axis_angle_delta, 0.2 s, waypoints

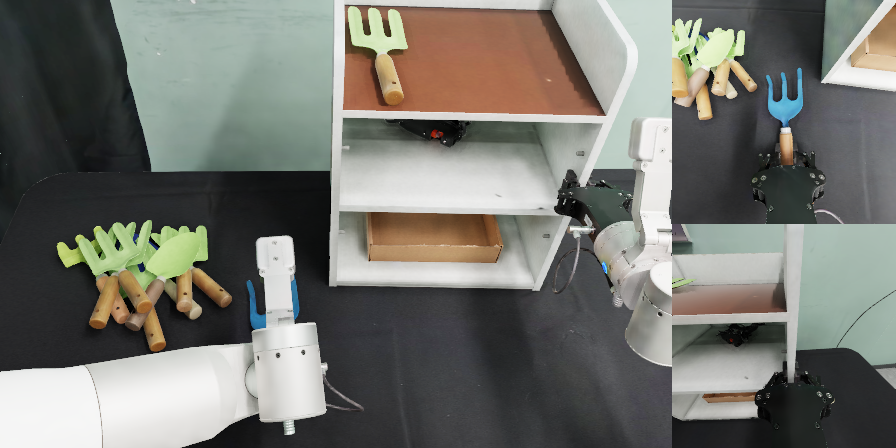R 553 -149 216, 98 -5 -21, -5 -100 0, 11. L 402 234 23, 52 7 -85, 13 -99 0, 23. Camera 0 197 719, 69 -5 -72, -4 -100 3

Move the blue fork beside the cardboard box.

right rotation: 0.86 -0.41 0.32 0.1; gripper: 0.0
left position: 0.0 0.0 0.0; rotation: -0.23 -0.95 -0.22 0.1; gripper: 3.5
